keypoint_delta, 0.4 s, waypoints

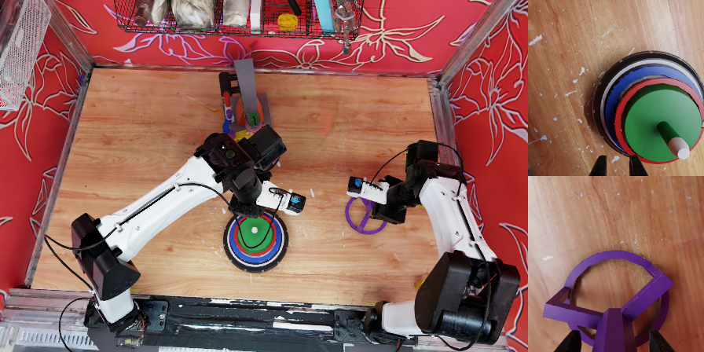R 278 818 248, -25 96 8, 30 0 95, 49. L -12 725 222, 24 97 -8, -31 0 -95, 15. Camera 890, -1 93 38, 100 1 0

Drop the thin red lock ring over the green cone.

R499500501514500541488500458 L500500500501500504498500496
